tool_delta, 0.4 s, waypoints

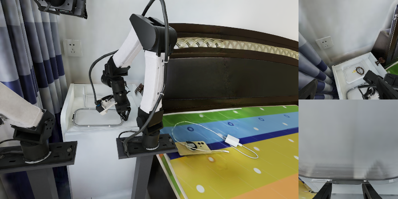R -63 416 630, 22 97 7, -34 1 94, 45. L -272 9 610, 6 43 90, 100 0 -6, 92. Camera 431, 6 44 89, 99 -14 0

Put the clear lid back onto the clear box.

R498502492500508502455 L500501501500500500500
